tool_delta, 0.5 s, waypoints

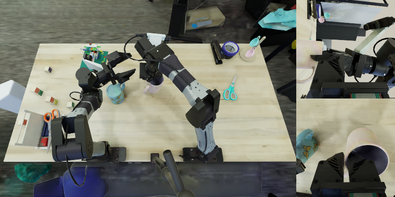R -3 713 383, -15 97 19, 99 15 3, 8. L -81 594 399, 86 -6 51, -9 -99 5, 93. Camera 863, 0 93 36, 100 0 0

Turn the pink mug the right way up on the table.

R477533540482496498492 L501499501500500500500
